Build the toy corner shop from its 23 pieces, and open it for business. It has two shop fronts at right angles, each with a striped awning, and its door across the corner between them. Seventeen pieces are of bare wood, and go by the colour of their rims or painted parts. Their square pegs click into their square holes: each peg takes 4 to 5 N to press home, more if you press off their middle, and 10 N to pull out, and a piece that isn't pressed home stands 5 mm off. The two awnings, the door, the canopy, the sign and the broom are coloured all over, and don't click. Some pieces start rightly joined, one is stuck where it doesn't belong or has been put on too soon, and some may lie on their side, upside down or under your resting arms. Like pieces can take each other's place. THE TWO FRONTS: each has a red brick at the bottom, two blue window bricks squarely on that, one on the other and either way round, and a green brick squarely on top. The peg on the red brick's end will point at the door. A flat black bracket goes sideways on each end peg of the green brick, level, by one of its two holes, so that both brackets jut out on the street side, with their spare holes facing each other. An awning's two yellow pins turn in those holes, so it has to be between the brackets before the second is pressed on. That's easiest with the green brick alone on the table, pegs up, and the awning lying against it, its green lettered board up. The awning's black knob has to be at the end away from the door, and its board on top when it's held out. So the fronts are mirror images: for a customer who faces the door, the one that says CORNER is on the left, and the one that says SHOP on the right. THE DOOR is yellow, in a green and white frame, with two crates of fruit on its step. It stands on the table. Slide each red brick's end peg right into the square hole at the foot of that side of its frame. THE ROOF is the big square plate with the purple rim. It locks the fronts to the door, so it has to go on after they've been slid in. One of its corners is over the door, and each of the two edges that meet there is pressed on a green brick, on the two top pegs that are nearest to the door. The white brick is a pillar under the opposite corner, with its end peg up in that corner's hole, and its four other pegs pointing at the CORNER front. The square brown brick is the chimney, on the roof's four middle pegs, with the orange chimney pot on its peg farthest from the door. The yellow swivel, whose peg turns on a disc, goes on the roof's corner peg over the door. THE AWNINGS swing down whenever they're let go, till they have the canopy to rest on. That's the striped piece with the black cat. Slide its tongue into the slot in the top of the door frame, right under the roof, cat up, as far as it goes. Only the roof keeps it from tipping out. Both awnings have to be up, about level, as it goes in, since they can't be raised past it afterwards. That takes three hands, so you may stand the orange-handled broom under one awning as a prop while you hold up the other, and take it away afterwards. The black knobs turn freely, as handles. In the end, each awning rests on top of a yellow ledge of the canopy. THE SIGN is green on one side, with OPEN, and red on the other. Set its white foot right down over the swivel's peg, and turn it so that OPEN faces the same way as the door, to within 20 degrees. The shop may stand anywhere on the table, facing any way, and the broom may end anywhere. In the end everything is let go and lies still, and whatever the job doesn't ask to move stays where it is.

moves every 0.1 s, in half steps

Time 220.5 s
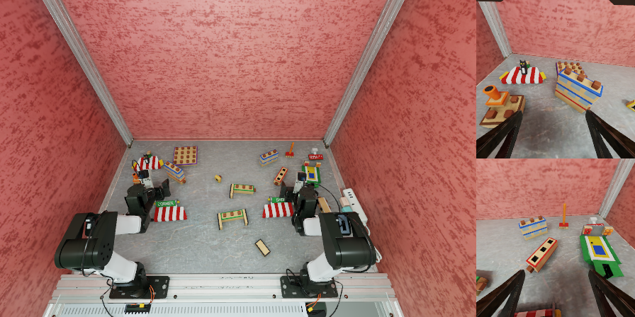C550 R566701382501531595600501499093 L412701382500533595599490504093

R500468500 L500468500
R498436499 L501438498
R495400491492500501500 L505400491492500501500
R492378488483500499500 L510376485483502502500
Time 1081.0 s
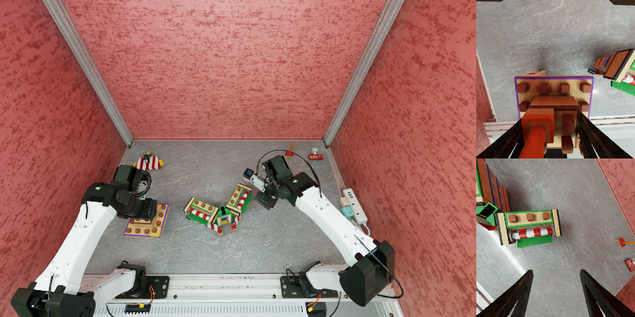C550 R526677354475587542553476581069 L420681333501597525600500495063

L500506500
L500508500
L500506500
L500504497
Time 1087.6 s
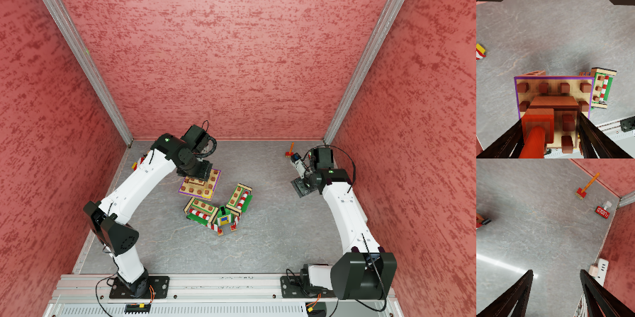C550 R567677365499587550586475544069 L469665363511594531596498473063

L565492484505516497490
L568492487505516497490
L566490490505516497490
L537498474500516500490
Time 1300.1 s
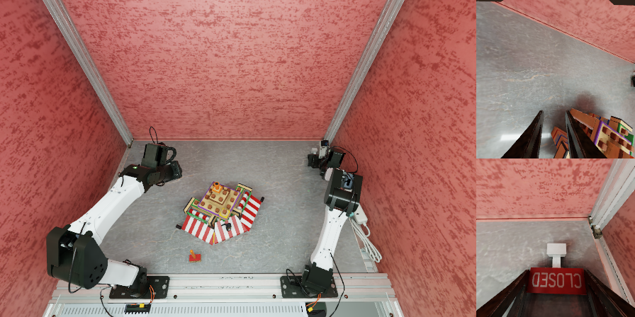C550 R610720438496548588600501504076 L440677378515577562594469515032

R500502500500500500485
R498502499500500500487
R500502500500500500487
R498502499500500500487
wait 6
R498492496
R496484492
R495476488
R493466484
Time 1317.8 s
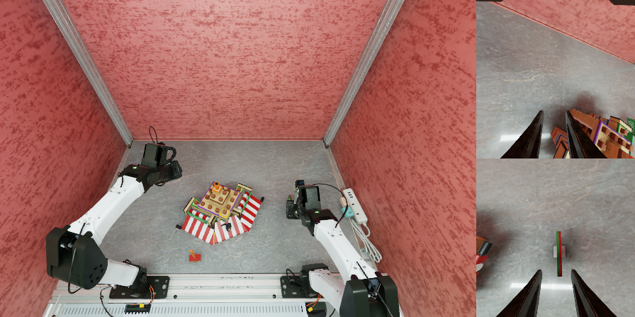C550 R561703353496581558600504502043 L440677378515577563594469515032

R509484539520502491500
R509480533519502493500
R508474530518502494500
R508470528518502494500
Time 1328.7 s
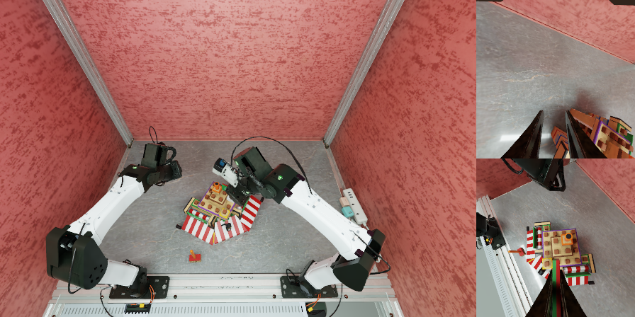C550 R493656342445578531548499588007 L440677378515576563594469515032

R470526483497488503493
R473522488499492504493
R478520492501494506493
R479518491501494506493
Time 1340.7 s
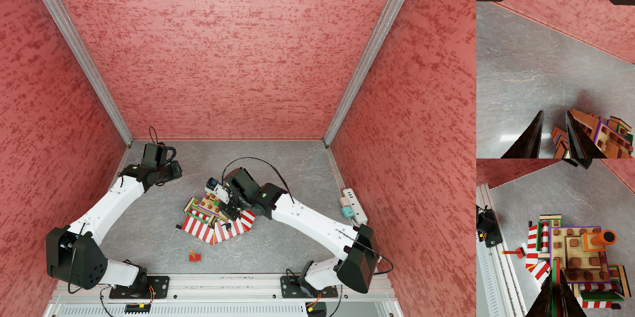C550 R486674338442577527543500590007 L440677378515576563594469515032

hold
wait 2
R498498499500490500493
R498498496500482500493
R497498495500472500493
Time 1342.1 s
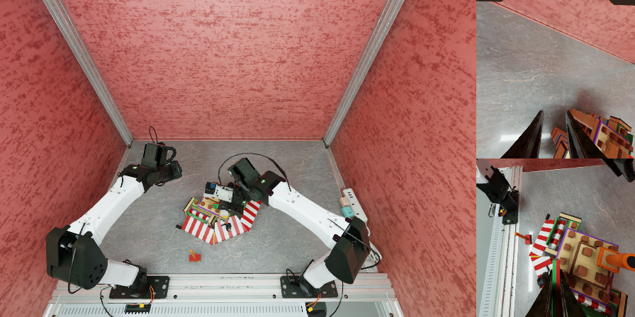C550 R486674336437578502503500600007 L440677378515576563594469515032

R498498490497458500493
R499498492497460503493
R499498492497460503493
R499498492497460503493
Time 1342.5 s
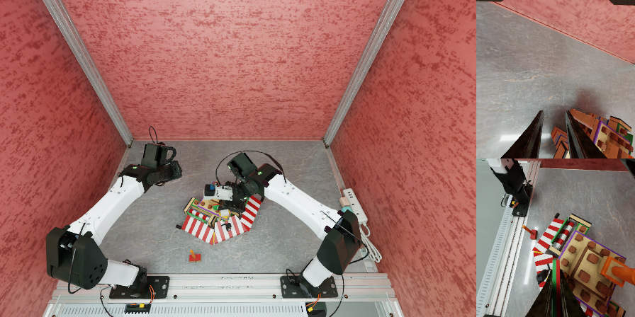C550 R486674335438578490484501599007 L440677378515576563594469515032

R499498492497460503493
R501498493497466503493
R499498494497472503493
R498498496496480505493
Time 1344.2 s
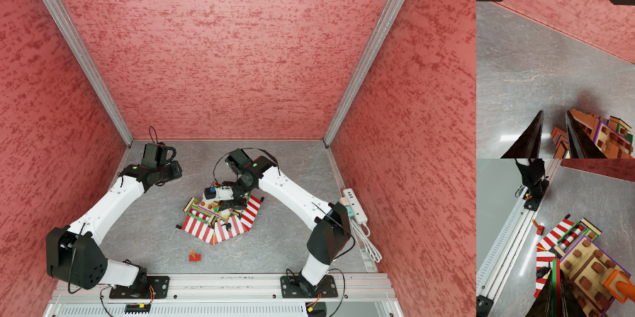C550 R486674334441578478465500594007 L440677378515576563594469515032

R497498500493500502493
hold
hold
hold
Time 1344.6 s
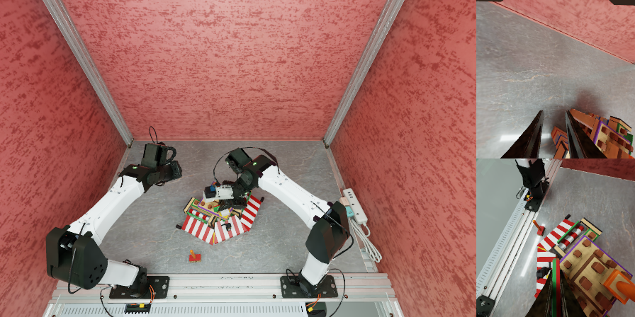C550 R486674334441577477465502594007 L440677378515576563594469515032

hold
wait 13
R500498500500500500527
R500498500502500501527
R500498500502500501520
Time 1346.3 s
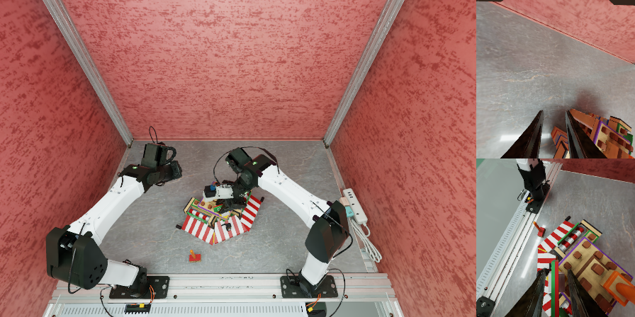C550 R485673334440576476465502594033 L440677378515576563594469515032

hold
R504502501
R507504501
R507504501
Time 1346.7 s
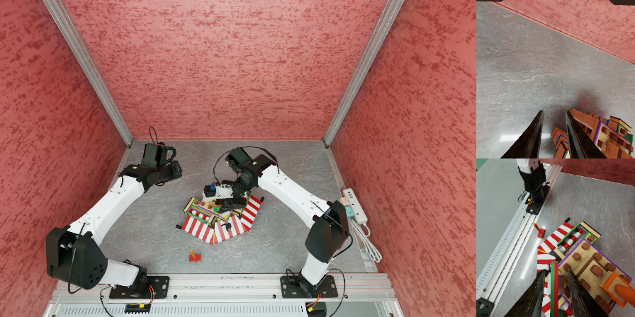C550 R485673334439575475465502594033 L440677378515576563594469515032

R525482508 L500500500500500500540
R543460515 L500500500500500500540
R544460513 L500500500500500500540
R558462512499508494514 L500500500500500500522
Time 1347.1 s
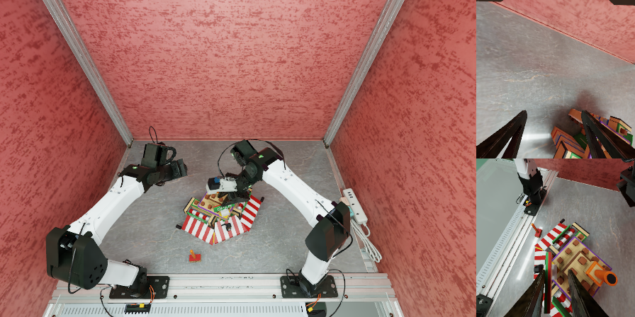C550 R488666338436574479466497594037 L440677378515576563594469515086

R571472505494512492514 L500500500500500500512
R583462507492516494507
R593454510497524497521
R597452503500528503521
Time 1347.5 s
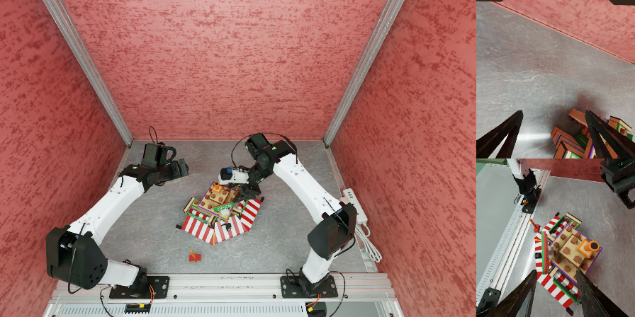C550 R498662344435574484476501597062 L440677378515576563594469515092

R590456492500528503511
R591468485497532503518
R591480485495536503518
R577492483493532502509
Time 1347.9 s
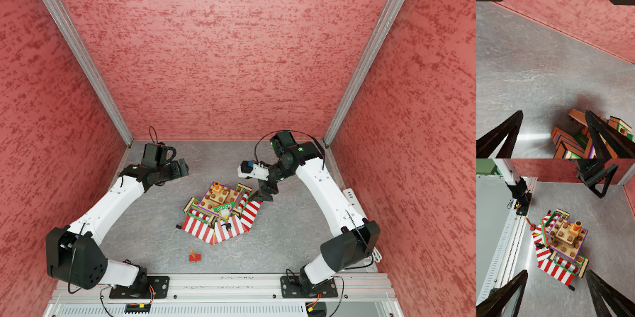C550 R512656345429571496493498600085 L440677378515576563594469515092

R577492483495534503508
R571494481495534503507
R563498480495532503500
R555502484497530503500
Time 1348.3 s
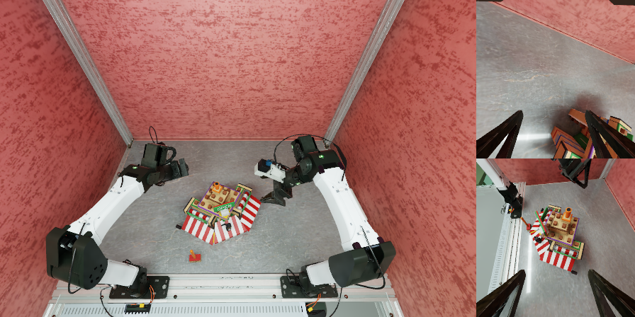C550 R523655344427568508510499600091 L440677378515576563594469515092

R542508483497524503500
R538514485497522503500
R533514486499520502500
R523516488497514500500
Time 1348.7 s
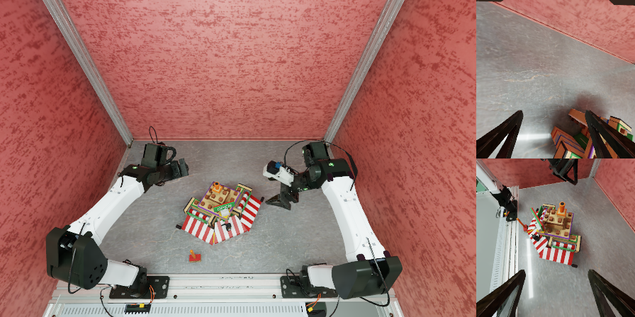C550 R528656343426566514520500598091 L440677378515576563594469515092

R516518487498510499500
R512520489498508499500
R512524489498508499500
R512522489500508497500
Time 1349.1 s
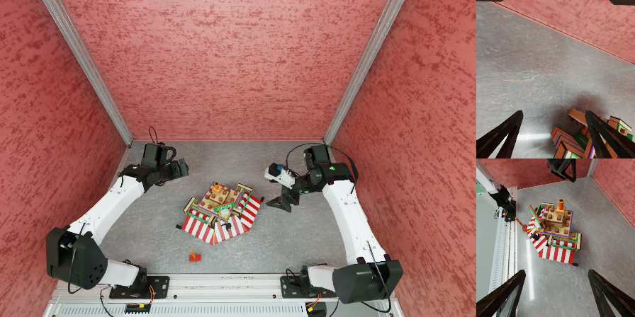C550 R529659343426566516521501598091 L440677378515576563594469515092

R512516489500508497500
R510510491500506497500
R510508491500506497500
R509508489498506496500
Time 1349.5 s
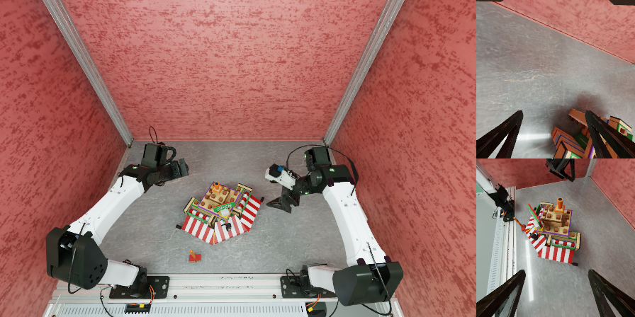C550 R529659343426565517522500597091 L440677378515576563594469515092

R507508488498504496500
R507508488498504496500
R507508488498504496500
R507508488498504496500
R507508488498504496500
R507508488498504496500
R506506489498504496500
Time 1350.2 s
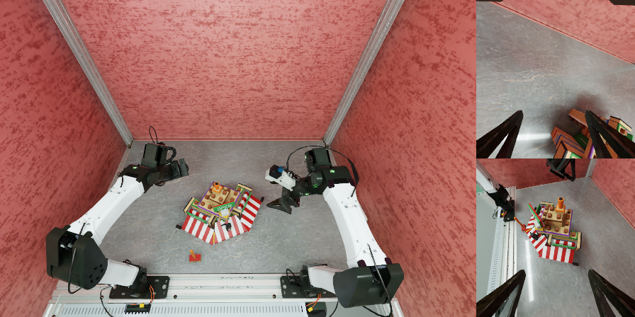C550 R529659342426565517522500597091 L440677378515576563594469515092

R508506494498504496500
R507506498498504496500
R506508499497504495500
R506508499497504495500
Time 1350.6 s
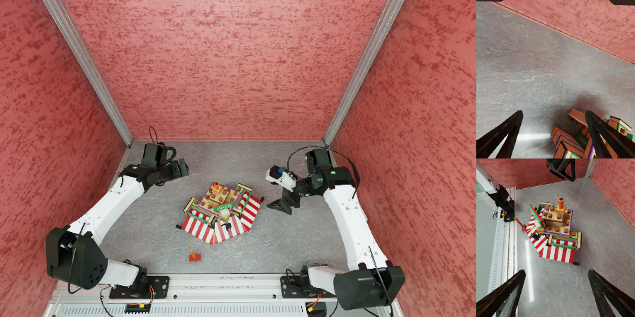C550 R530659342426565517523500597091 L440677378515576563594469515092

R506508499
R506508499
R506508499
R506508499
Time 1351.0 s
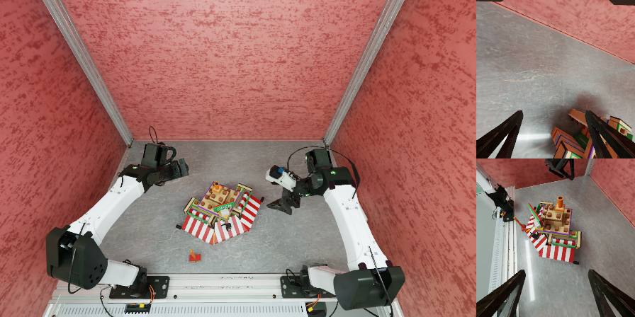C550 R530660342427566518524501597091 L440677378515576563594469515092

R504506498
R501504498
hold
hold
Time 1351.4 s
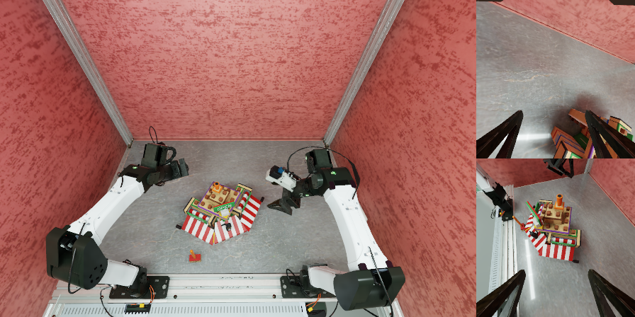C550 R530660342428567518525501597091 L440677378515576563594469515092

hold
hold
hold
hold
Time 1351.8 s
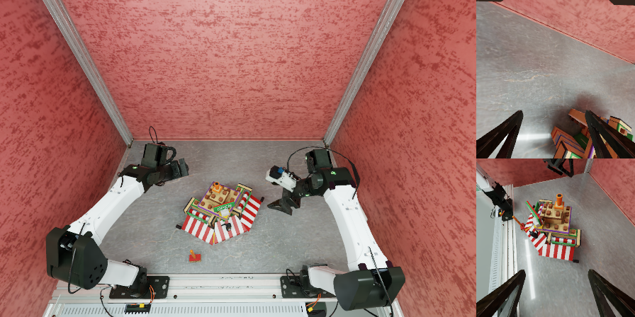C550 R530660342428567518525501597091 L440677378515576563594469515092

hold
hold
hold
hold
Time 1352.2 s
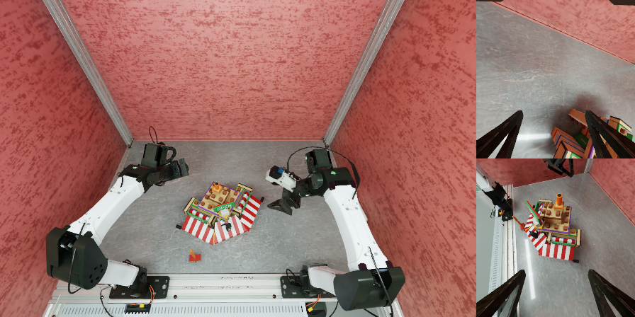C550 R530660342428567518525501597091 L440677378515576563594469515092

hold
hold
hold
hold
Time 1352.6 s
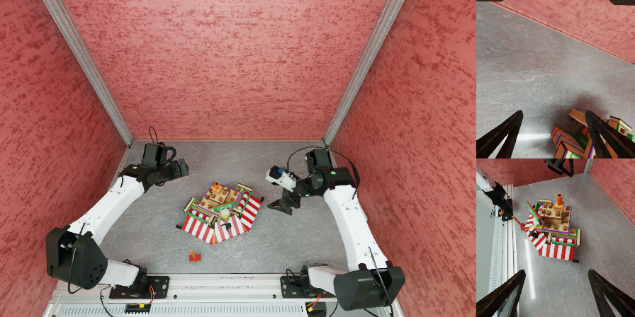C550 R530660342428567518525501597091 L440677378515576563594469515092

done
